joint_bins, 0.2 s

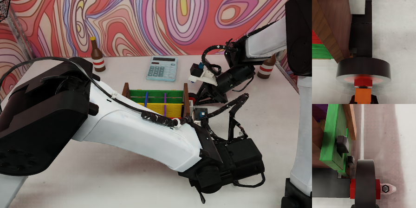R joints 3 121 80 -42 -45 -81, 397 -163 26, 4 70 -71, 100 -5 0, 14. L joints -81 129 88 -32 -51 -69, 207 -126 27, 79 -4 -61, -5 -100 -1, 14. Camera -127 -34 495, 74 2 -68, 0 -100 -3

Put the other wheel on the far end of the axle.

128 128 128 129 129 129 0 128 128 128 128 128 128 0
